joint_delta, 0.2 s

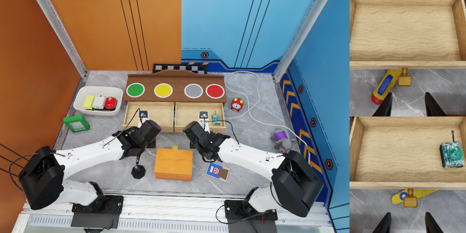R joints 48 82 47 -25 28 40, 279 -107 105, 65 2 -76, 2 -100 -2, 44. L joints -47 79 45 -26 -27 -40, 274 125 103, 64 -1 -77, 0 -100 1, 44. Camera -134 -26 905, 54 4 -84, 4 -100 -2

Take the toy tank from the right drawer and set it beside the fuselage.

R518469526425519524500 L485470530423479475501
